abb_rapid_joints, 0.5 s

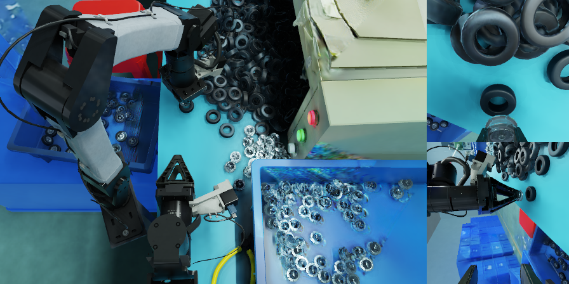R joints 72 104 35 57 2 91, 153 208 132, 34 92 -20, -8 -18 -98, 39. L joints 36 98 61 -55 0 21, 226 395 52, -3 -1 -100, 26 -97 1, 22. Camera 142 -8 744, 14 36 -92, 93 -37 0
T_ROB_R: MoveAbsJ [71.6,103.5,35.0,57.0,2.0,90.6], vmax, fine, tool0;
T_ROB_R: g_MoveTo 38.9;
T_ROB_L: MoveAbsJ [35.8,97.5,61.1,-55.3,-0.2,20.7], vmax, fine, tool0;
T_ROB_L: g_MoveTo 22.0;

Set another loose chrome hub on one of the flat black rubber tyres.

T_ROB_R: g_MoveTo 39.6;
T_ROB_L: MoveAbsJ [36.3,97.5,61.7,-55.2,-0.2,20.7], vmax, fine, tool0;
T_ROB_L: g_MoveTo 11.1;
